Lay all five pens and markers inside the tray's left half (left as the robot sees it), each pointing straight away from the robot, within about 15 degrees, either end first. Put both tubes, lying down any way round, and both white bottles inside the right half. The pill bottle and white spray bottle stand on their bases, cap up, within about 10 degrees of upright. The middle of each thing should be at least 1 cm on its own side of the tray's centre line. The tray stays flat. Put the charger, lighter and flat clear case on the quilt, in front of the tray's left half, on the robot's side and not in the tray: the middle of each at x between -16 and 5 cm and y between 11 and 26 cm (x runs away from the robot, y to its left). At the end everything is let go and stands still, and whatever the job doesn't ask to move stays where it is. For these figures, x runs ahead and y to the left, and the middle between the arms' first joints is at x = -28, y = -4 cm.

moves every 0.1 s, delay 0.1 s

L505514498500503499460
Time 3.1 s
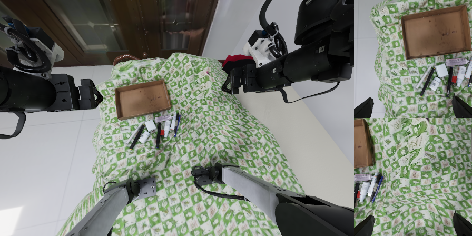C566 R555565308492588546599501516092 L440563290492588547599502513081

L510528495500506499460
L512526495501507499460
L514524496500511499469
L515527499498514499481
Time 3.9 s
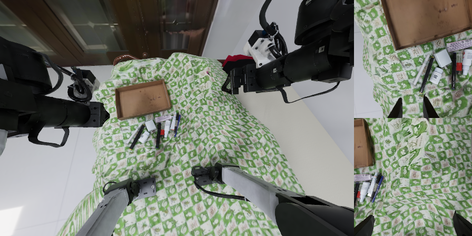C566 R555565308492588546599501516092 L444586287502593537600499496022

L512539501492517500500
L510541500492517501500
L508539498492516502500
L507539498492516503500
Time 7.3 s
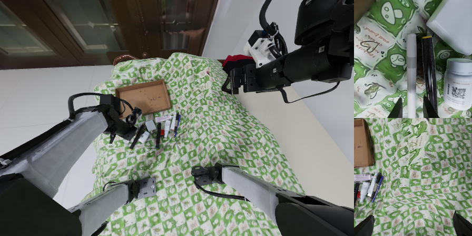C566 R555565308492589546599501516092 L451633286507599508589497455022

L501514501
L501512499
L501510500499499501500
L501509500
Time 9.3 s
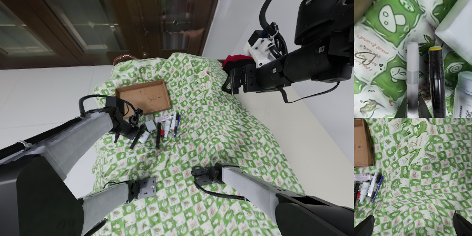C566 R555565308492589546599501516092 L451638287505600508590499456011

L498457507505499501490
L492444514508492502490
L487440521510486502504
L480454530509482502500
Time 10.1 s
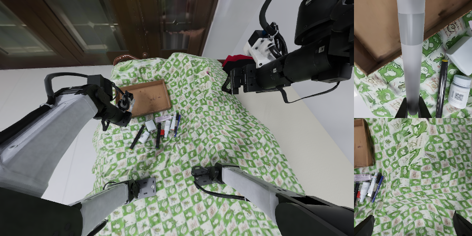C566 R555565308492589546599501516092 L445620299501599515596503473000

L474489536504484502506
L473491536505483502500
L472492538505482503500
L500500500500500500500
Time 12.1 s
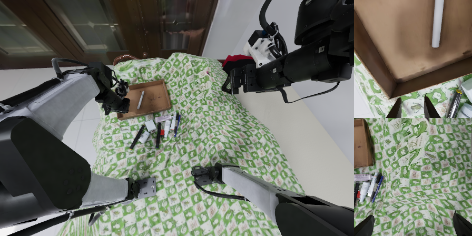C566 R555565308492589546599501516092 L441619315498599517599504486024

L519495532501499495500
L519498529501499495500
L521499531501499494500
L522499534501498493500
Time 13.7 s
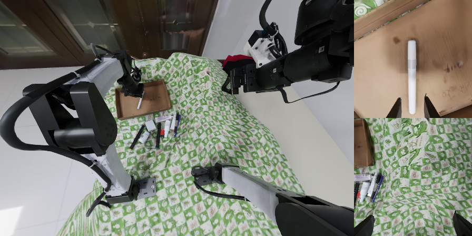C566 R555565308492589546599501516092 L453626339505598519599497486024

L500516500
L500515499
L501513498
L501511498
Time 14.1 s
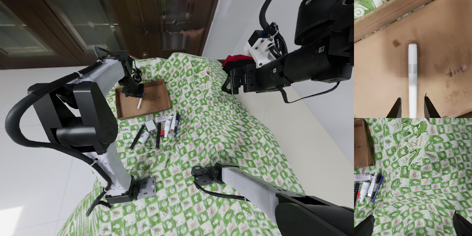C566 R555565308492589546599501516092 L452628340505598519599497486024

L501509498
L501509498
L501509498
L501509498
L501509499
L500509499
L500508499
L500506499
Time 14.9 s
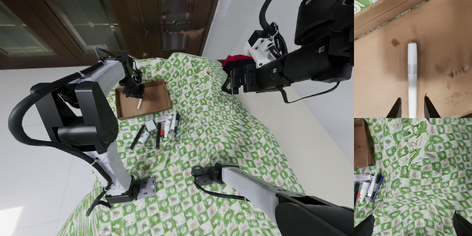C566 R555565308492589546599501516092 L453629340505598518599497486024

L500505499
L500505499
L500505499
L500505499
L500505499
L500505499
L501504499
L501502500
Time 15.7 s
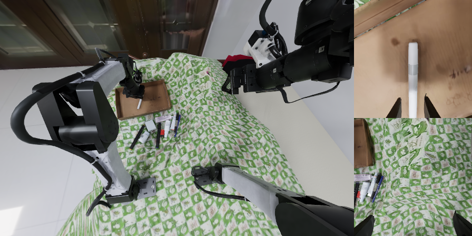C566 R555565308492589546599501516092 L452630339505598517599497487024

hold
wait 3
L500507501
L500512501
L501516499
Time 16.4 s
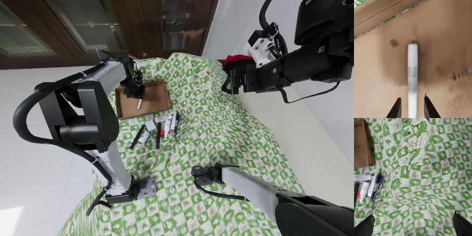C566 R555565308492589546599501516092 L453632340505598518599498487024

L501516496499500501500
L501513497
L500510498
L500509499
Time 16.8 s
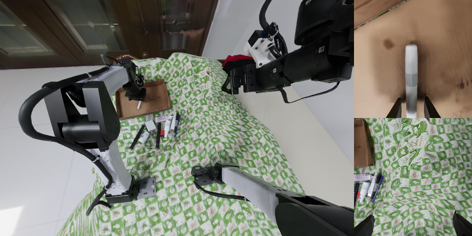C566 R555565308492589546599501516092 L453636340504598518599498486024

L500510498
L500512498
L500511498
L500511498
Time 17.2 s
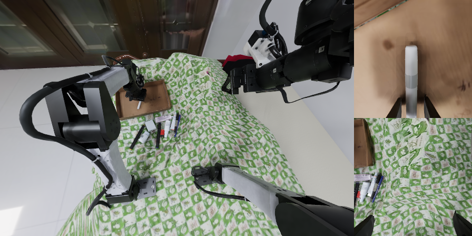C566 R555565308492589546599501516092 L453637340504598518599499487024

L500511498
L500511498
L500511498
L500511498
L500511498
L500511498
L500505499499500500482
L500500500500500500482
L500489504503500500493
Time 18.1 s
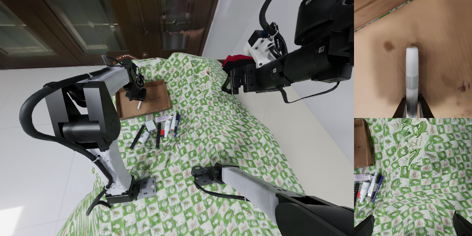C566 R555565308492589546599501516092 L453636340504598519599499487012

L499477510506500501500
L499462509507500501500
L498446508507499501500
L485446502507494502490
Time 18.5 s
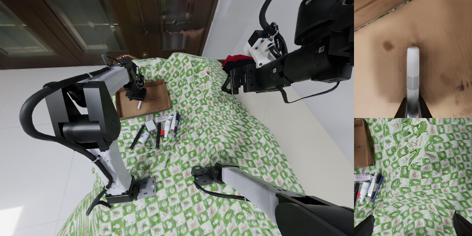C566 R555565308492589546599501516092 L453635339503599516599499487012

L471450499508490503490
L464459495507488504504
L454470490505485505500
L451478485503484505490
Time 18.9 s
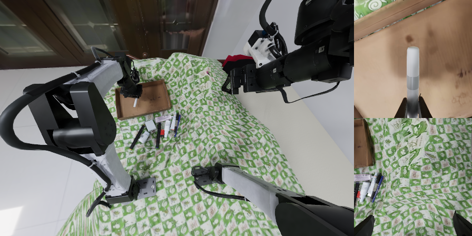C566 R555565308492589546599501516092 L446627339499598520600502496011

L452482482502484505490
L453488482502484506504
L454491483502484506500
L458492486503485506490
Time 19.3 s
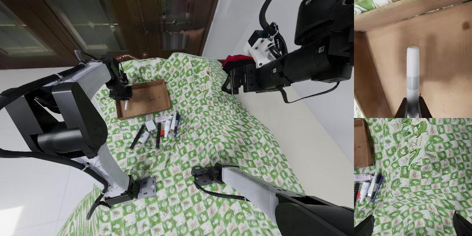C566 R555565308492589546599501516092 L432630333492598516599506511011

L474497492503490505490
L489501498504495504504
L499503500503499502500
L501503500502500501490
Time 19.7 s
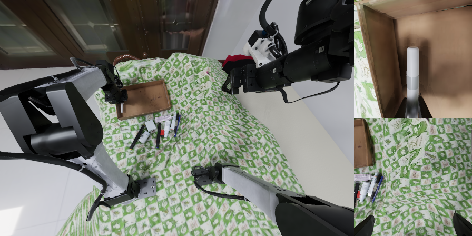C566 R555565308492589546599501516092 L427634331487598516598510519011

L503502501
L503501501502501501504
L503502500
L501503499501500501490
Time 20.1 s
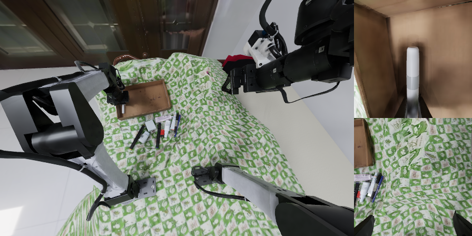C566 R555565308492589546599501516092 L428636331487598518598510518011

L500504498
L500507497501500500504
L500509496
L500508496499500500490
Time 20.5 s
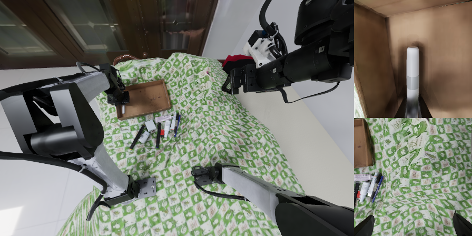C566 R555565308492589546599501516092 L428636331486597519598510518011

L501508496
L500508497499500500504
L500508497
L500508497499500499490
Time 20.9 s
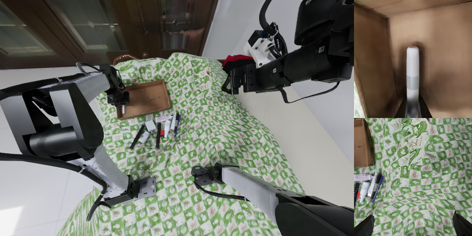C566 R555565308492589546599501516092 L428636331486597519598510518011

L500508496
L500508496499500499504
L500508496
L499493504503500501514
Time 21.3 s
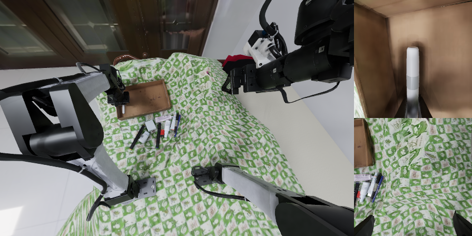C566 R555565308492589546599501516092 L428636331486597519598510518011

L497477511506500502506
L499462509507501500500
L502447509507502498500
L505449494507505496500
